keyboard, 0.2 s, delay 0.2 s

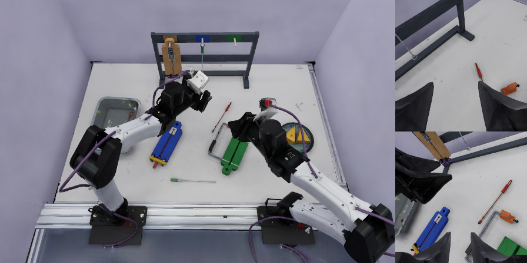R 123 760 424, -40 30 86, 84 49 22, 29. L 17 774 569, 65 22 73, 73 10 -68, 61. Camera 966, -1 89 46, 100 1 0

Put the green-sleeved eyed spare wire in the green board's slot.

R> a1 L> a1 r12 w17 i1 q8 l2
